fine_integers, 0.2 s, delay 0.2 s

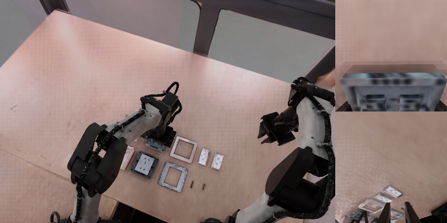R 293 -344 127, -9 19 -98, -92 -39 0, 18. L 321 22 14, -2 1 -100, -35 -94 0, 82. Camera 21 -5 839, 46 -1 -89, 2 -100 2
29287,-34360,12661,-25152,16631,2728,1750,32142,2177,1417,-30877,5498,334,8197

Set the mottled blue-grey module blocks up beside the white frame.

29268,-34345,12661,-25152,16630,2743,1760,32040,2345,3060,-30842,5397,382,9399
